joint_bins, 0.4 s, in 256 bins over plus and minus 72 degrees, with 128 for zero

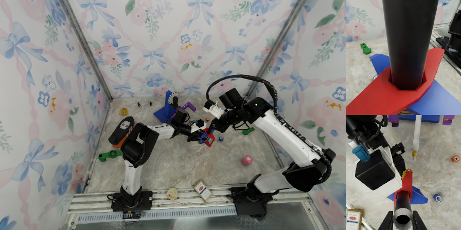R joints 33 83 92 -72 -6 -10, 270 -111 269, 31 33 -89, 70 -72 -2, 21. L joints -37 113 68 7 61 34, 279 -91 147, -23 -93 -29, -97 24 1, 29. Camera -123 113 859, 62 -3 -78, -5 -100 1

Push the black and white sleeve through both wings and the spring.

128 125 117 137 127 128 0 128 128 128 128 128 128 0
